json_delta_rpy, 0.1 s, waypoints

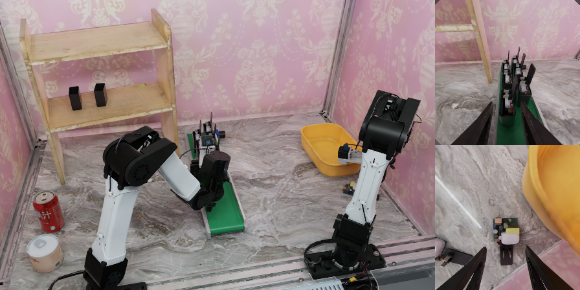R 239 -475 44, 21 19 -96, 80 -60 6, 64. L 358 1 112, 98 -5 -19, -5 -100 -2, 45. Camera -587 152 852, 80 -16 -58, -20 -98 0

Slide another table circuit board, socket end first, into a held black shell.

{"right": {"position": {"x": 2.2, "y": -1.1, "z": -10.2}, "rotation": {"roll": 0.1, "pitch": 2.0, "yaw": -0.2}}, "left": {"position": {"x": -12.2, "y": 6.7, "z": 47.8}, "rotation": {"roll": -0.3, "pitch": 0.4, "yaw": -0.2}, "grip": 0.49}}
